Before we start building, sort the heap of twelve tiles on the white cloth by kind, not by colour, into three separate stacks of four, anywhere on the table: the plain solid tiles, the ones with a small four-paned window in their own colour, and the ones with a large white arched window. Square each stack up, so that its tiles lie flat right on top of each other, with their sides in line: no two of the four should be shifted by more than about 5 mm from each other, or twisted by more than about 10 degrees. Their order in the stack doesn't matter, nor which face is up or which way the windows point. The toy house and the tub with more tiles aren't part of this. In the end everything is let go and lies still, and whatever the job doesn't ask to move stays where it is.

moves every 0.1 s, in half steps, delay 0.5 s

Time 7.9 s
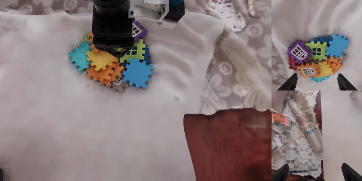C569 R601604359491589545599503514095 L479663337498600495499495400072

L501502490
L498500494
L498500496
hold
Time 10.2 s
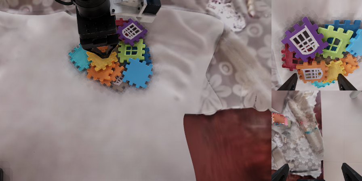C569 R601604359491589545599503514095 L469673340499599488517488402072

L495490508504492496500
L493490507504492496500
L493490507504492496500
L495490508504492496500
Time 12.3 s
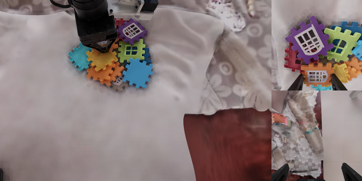C569 R601604359491589545599503514095 L468674341502600491521491403050

L502436504
L518436481504492498490
L526448450506484500490
L522472450502484504490
L530494432500484506490
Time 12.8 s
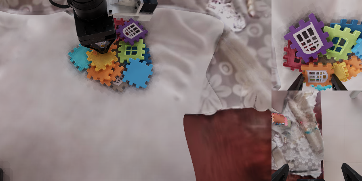C569 R601604359491589545599503514095 L468672341501599490521490403050

L532512430500480506490
L530516426502478506490
L540512425504478502490
L548510430506476500490
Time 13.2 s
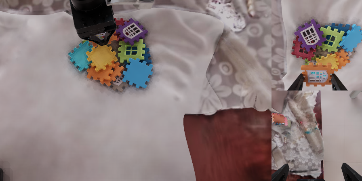C569 R601604359491589545599503514095 L471662338503600494525494403050

L545512435506474498490
L543518433506474500490
L541520435508474501490
L539518441508476501490
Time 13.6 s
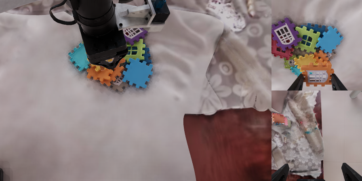C569 R601604359491589545599503514095 L475664325499600493531493405050

L531514458506480498490
L526512470506482498490
L522512474504484498490
L518512475504488500490
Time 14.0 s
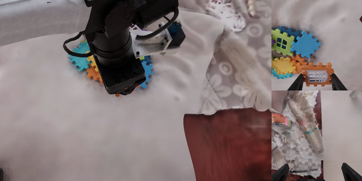C569 R601604359491589545599503514095 L480665315499600494538495408050

L516514473504490500490
L514514477504492500490
L512516481504494500490
L511514483504494500490
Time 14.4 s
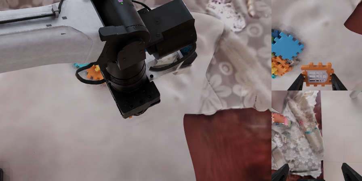C569 R601604359491589545599503514095 L485666307499600496546497411050

L513514483
L511514483
L509514489
L506514494
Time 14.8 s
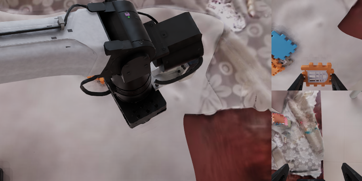C569 R601604359491589545599503514095 L486667303499600497549498413050

L504512496
L502512498
L502512498
L502512496
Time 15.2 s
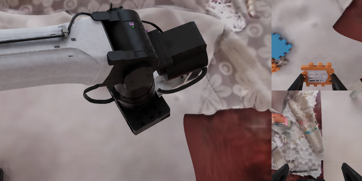C569 R601604359491589545599503514095 L488667301500600498550498414050

L502512496
L502512496
L500510500
L498510500
L498510500
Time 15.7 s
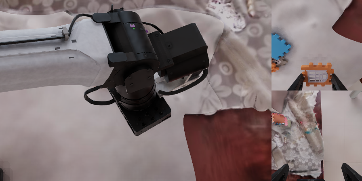C569 R601604359491589545599503514095 L488668301500600499551499414050

L498508500
L498506500
hold
hold
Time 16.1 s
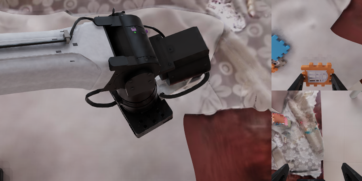C569 R601604359491589545599503514095 L489668301501600499551499414050

hold
L498508500500498498490
L498518500500498496490
L498526500
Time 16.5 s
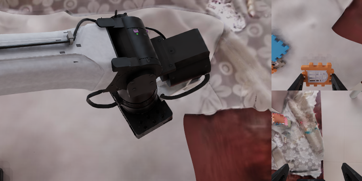C569 R601604359491589545599503514095 L488669300499600499551500414050

L502522502501498492490
L508516505501498490490
L510514505501498492490
L512508503501500492490
L512510503500500494490
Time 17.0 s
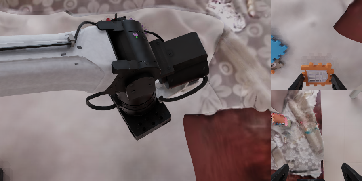C569 R601604359491589545599503514095 L487672300498600499551500414050

L506510500
L506510500
L504512500
L502510500
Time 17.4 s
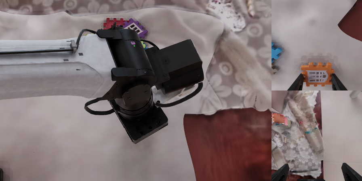C569 R601604359491589545599503514095 L487675300501600500551499414050

L502506500
hold
hold
hold
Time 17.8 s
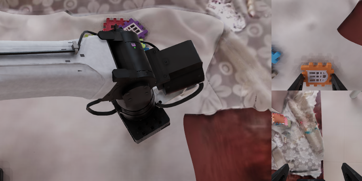C569 R601604359491589545599503514095 L488676300502600500551499414050

L502500500498500498514
L502500500498500498507
hold
hold
L498490498
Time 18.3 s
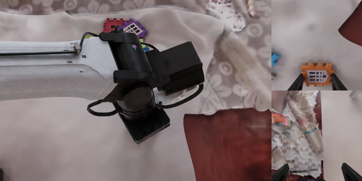C569 R601604359491589545599503514095 L488677300502600500551499414050

L498480500
L498456500498500500509
L498434500500500500509
L486416523498496498507
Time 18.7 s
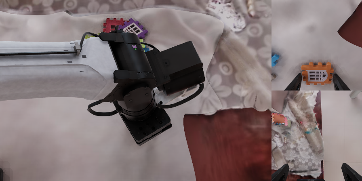C569 R601604359491589545599503514095 L488677300502600500551499414057

L470406544498494498500
L451420562498492498500
L440440569
L439458565498500500500
L459468541
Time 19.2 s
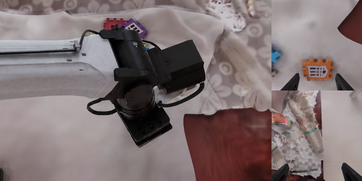C569 R601604359491589545599503514095 L488674300500600499552499414066

L457474539498504500500
L456476543
L452476548498504498500
L456478545
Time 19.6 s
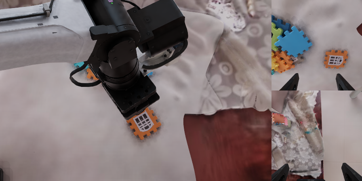C569 R601604359491589545599503514095 L480667312500600498558499418067

L463478535500504498500
L472478524
L474478522
L476478522500504498500
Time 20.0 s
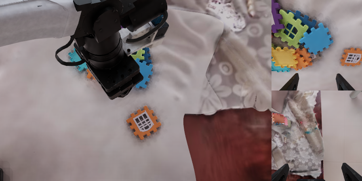C569 R601604359491589545599503514095 L473667320498600497559498419067

L478480518
L485480515
L487480513
L487480515
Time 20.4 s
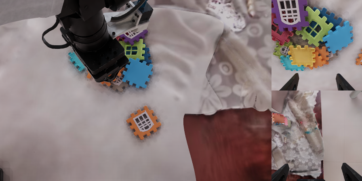C569 R601604359491589545599503514095 L468667326498600496559498420067

L487480517
L489480513502502498500
L495480510
L500480506
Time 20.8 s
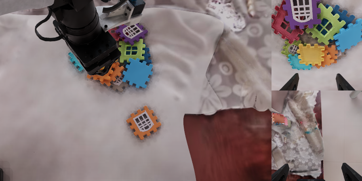C569 R601604359491589545599503514095 L465667328498600496560498420067

L500480504
L500480504
L500480506
L500480506
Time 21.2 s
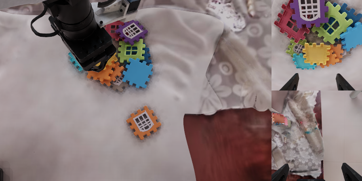C569 R601604359491589545599503514095 L463667330498600495560498420067

L502482506
L500486504
L500490502
L502492502
L502496502
hold
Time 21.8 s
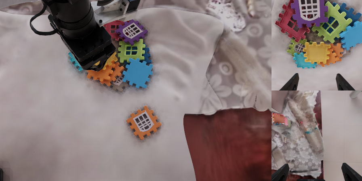C569 R601604359491589545599503514095 L463666330498600495559497419067

hold
hold
L506512504500498498500
L511524509500496496500
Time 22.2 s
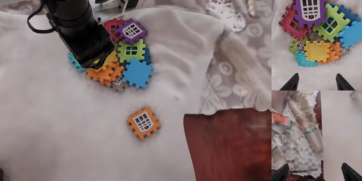C569 R601604359491589545599503514095 L463664330498600496559498419067

L513534511500496496500
L511542507
L510550503496496498500
L504550496494496500500
L499554492492496501500
L499552490492498503500
L499554490492498503500
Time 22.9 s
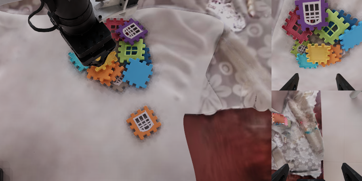C569 R601604359491589545599503514095 L465664332501600499559498419067

L497552490492498503500
L497550488492498503500
L497548488492498503500
L497544488492498503500
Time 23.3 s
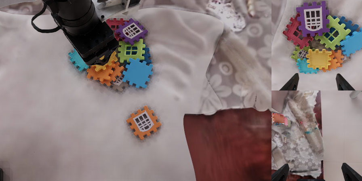C569 R601604359491589545599503514095 L466667333503600500559498419067

L495542488492498505500
L495538486492498505500
L495538486492498505500
L495538486492498505500
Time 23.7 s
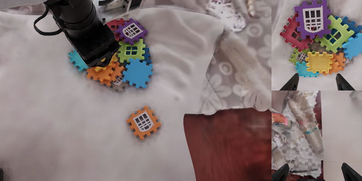C569 R601604359491589545599503514095 L466669333503600500559498419067

L495538486492498505500
L495532488492498503500
L499518492
L502504496
L504498500
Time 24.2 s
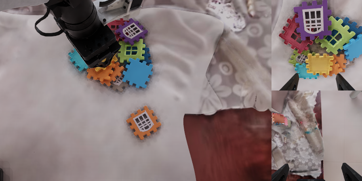C569 R601604359491589545599503514095 L466670333503600500559498419067

hold
hold
hold
L500498500500500500475
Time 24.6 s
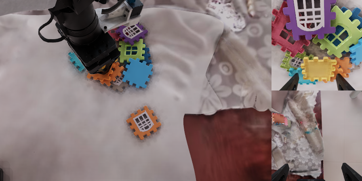C569 R601604359491589545599503514095 L465674332501600496560496420067

L500500500500500500475
L500498500500500500487
L500498498500500500492
L500500500500500500492
